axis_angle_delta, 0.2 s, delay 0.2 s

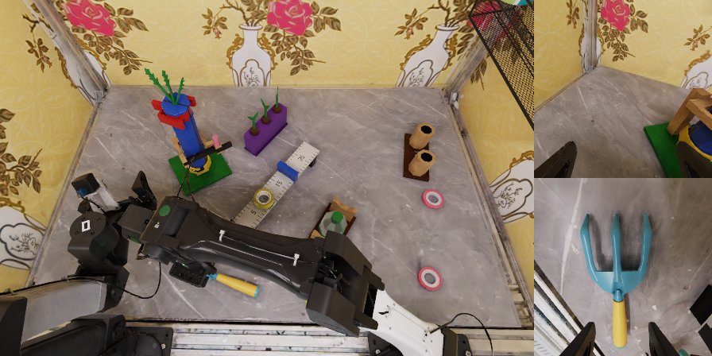R 154 137 84, 0 -1 -100, 94 -34 0, 45. L 324 339 136, 97 21 -15, 23 -96 18, 90. Camera 10 -9 726, 49 3 -87, 2 -100 -2

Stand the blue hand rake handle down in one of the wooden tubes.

right position: -0.8 -0.3 -0.6; rotation: -0.92 0.35 0.18 2.9; gripper: 4.5
